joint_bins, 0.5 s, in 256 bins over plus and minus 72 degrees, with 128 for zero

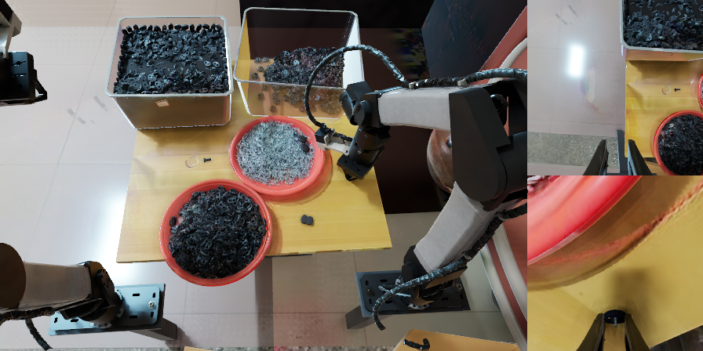R joints 14 101 55 -44 0 -34, 275 -232 13, 0 0 -100, 74 -67 0, 19. L joints 14 77 98 -83 7 10, 277 347 314, 48 -1 -88, 2 -100 2, 20. Camera -121 5 714, 50 -3 -87, -6 -100 0

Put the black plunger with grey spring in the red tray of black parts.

128 120 140 108 128 128 30 128 128 128 128 128 128 56
